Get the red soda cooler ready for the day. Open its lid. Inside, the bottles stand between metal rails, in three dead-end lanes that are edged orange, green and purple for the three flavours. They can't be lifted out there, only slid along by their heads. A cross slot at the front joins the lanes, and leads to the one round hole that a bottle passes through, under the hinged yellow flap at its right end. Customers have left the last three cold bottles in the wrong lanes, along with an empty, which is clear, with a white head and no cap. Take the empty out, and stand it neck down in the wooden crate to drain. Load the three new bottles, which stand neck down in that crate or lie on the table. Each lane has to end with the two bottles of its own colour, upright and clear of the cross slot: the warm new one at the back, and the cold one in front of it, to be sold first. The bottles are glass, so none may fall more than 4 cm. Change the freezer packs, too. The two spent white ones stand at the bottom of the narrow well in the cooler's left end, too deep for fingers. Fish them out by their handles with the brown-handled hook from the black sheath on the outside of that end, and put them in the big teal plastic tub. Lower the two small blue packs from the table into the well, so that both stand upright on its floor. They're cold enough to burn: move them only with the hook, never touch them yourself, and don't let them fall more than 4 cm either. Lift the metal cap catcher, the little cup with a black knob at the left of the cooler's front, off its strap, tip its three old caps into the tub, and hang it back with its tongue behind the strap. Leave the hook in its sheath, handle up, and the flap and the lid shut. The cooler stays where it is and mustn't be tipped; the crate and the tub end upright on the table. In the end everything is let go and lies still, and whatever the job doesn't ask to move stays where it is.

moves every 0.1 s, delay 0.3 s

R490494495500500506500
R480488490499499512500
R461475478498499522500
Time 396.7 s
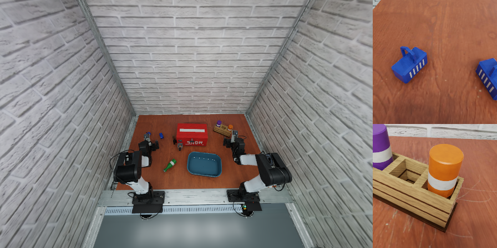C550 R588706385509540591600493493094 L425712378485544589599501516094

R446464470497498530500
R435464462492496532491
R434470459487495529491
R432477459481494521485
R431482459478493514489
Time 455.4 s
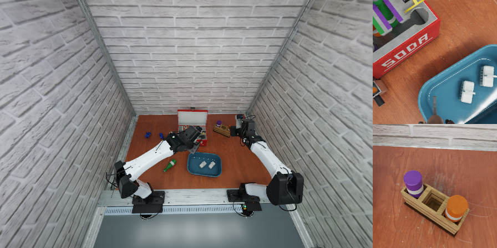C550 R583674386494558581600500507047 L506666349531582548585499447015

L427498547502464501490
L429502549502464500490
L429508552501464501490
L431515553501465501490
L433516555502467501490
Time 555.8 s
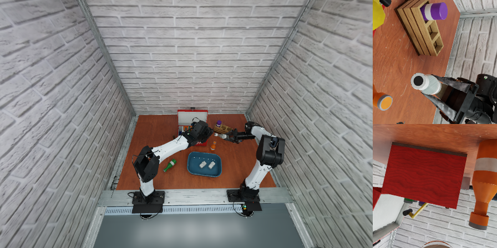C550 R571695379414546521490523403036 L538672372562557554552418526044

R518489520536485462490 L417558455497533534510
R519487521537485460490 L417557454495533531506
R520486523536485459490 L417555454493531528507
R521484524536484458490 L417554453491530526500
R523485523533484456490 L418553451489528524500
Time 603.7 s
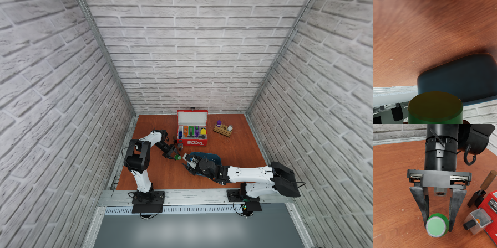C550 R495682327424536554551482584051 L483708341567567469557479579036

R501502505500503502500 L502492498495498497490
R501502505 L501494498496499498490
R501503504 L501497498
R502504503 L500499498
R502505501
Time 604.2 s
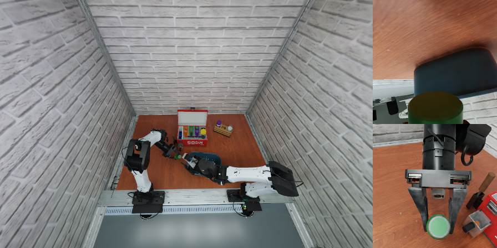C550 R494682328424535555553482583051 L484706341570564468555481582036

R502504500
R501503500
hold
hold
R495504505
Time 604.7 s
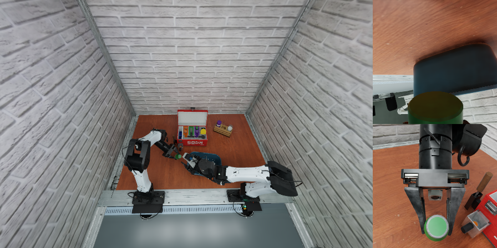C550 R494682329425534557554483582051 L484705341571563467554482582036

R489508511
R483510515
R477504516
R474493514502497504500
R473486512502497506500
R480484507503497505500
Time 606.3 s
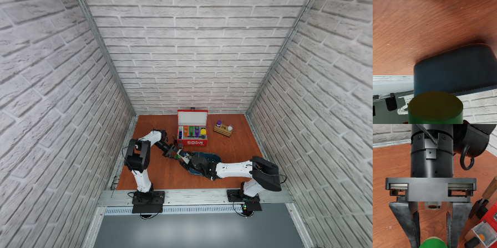C550 R486687336425534557555483582051 L484705341571563467554482582036

R500501500500500500460
R500501500500500500466
R501500501500501500478
R501500501500501500478
R501500501500501500478
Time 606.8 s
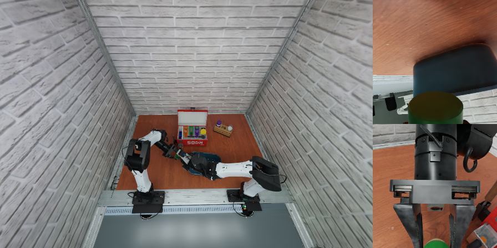C550 R485687336424534556553483583023 L484705341571563467554482582036

hold
hold
R501501501
R501500501
hold
R501500502
R501500501
hold
L500500500500500500526
R501500501 L500500500500500500526
L500500500500500500523
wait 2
R498500498
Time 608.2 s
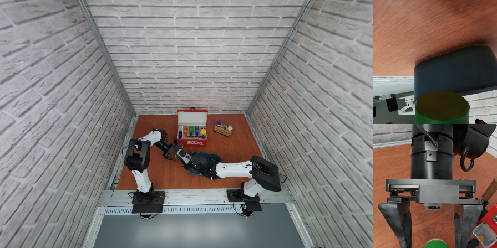C550 R486687336426534557555482582023 L484705341570563467555482582060

R499500498 L492491504
R499500498 L484484508
R498500498 L476476513502500500500
R499500498 L473473515505503501500
L477478507512507504500
L481485501519511506500
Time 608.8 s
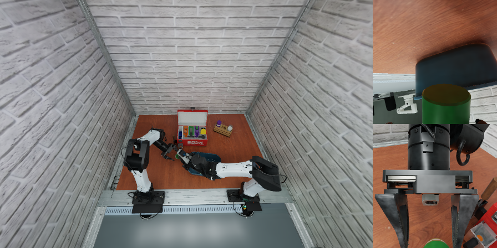C550 R486687336426534557555482582023 L480703342571563468553482583060

L483487497528515509500
L482485499536517510500
L480486501541518513500
L479489505542519514500
L478491508543518517500
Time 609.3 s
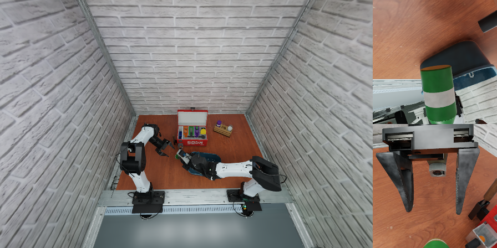C550 R485687336425535556554483582023 L472695345565572477561469573060

L478490511543518518500
L477489512543518520500
L476486514544517521500
L474485516544516523500
L474482517544515525500
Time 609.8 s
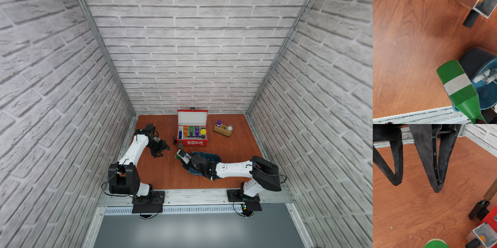C550 R485687336425535556554483582023 L464690342548588503580455540060

L473479518544513527500
L472477519544512528500
L473476520541509526500
L475474521538507525500
L481476521531505520500
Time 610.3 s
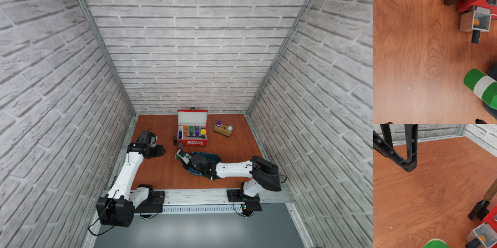C550 R485687336425535556554483582023 L455686340526589538595469505060

L486477521525504516500
R505494506496503504490 L492480520518502510500
R510489512492505508490 L496483518514501506500
R520478522485510515490 L499485516511501503500
R528468529479514521490 L500486515510501502500
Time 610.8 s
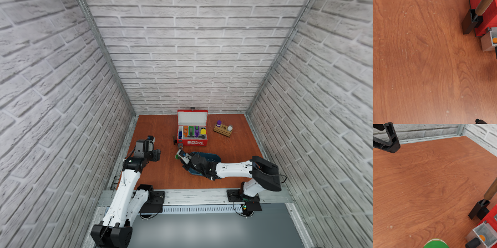C550 R486687336425535556554483582023 L447682340510578562599495490060

R536461534475517525490 L501485514510500501500
R539460535472519527490 L501486514510500501500
R545461538471521525490 L501487513509500500500
R549459540471522523490 L501489510507500500500
R556461542473523519490 L501492507504500500500
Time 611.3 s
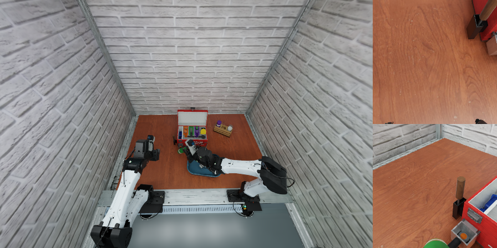C550 R496679348429532563569511572023 L446681342508575565599499489060

R560466541473524515490 L501495504
R562478538474524508490 L501498502
R563488536474523502490
R556503529475519493490
R548517525475515486490
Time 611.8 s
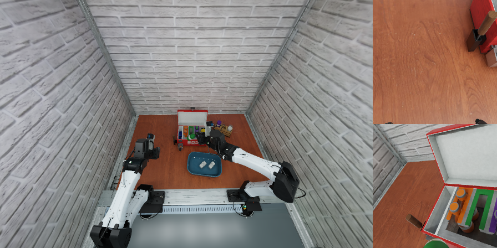C550 R518664370445536576580547536023 L447679344507571570599501489060

R533534514477509483490
R524542505480505482490
R515539497486502487490
R510529496492500491490
R505515497497500495490
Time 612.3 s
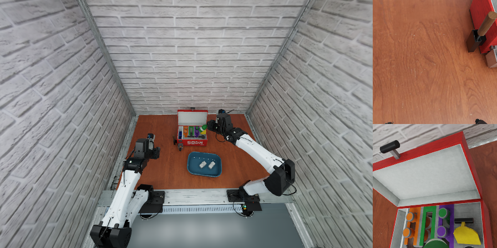C550 R537663385468556576588547503023 L447679345507571570599501489060

R504510497498499496490
R503505499499499496490
R503501500500500497490
R502501499
R502501499
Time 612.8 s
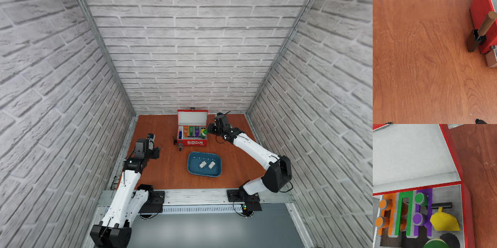C550 R539672384473565571592540499023 L447679345507571570599501489060

R502501500
R502501500
R501501499
hold
hold
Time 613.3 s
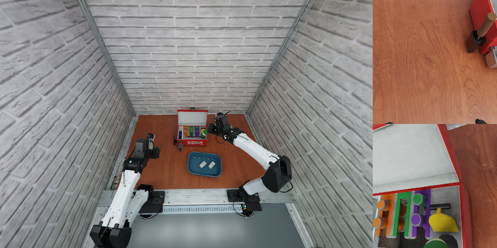C550 R540671384474565571592539499023 L447678345507571570599501489060

hold
hold
hold
hold
hold
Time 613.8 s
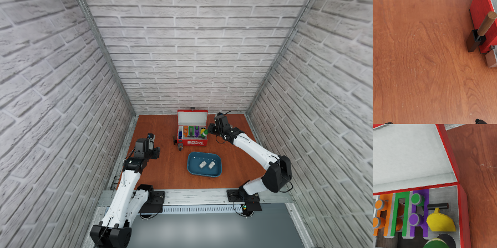C550 R540672384475566571593538498023 L447679345507571570599501489060

R498506500501500500490
R497512499503500500490
R497516499
R497517499
R496509500503500501490
R496508500503499502490
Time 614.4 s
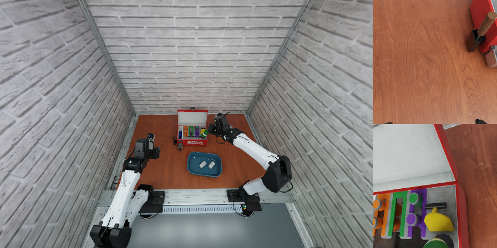C550 R541674384476566571593537498023 L447679345507571570599501489060

R496507499
R497505499
R501504498500499497490
R505503498500500494490
R501505498500500491490
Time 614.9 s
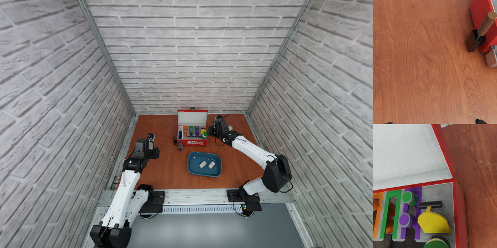C550 R540678384476565572593537498023 L447679345507571570599501489060

R495507498499499488490
R493509499499500486490
R492510500498500486490
R497507499499501490490
R500503499499501493490
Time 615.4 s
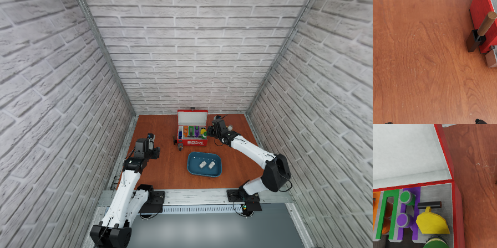C550 R539679384479565573595531499023 L447679345507571570599501489060

R503501498500501496490
R503501498500501496490
R503501498500501496490
R503502498499501497490
R503502498499500497490
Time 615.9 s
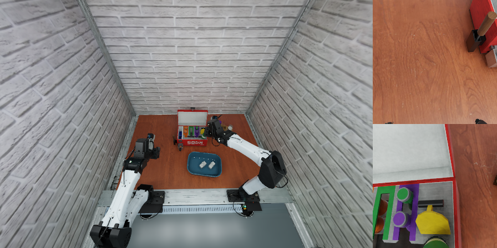C550 R537681384484567573597524499023 L447679345507571570599501489060

R503502499
R503502499
R503502499
R503503499
R503503499
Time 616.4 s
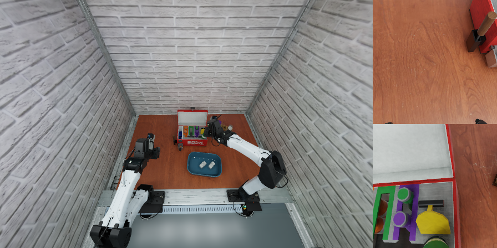C550 R537680384485567573597523500023 L447679345507571570599501489060

R503503499
R500508500499501496490
R497512501499501493490
R493516502499501490490
R492518502499501488490
R492517502499501488490
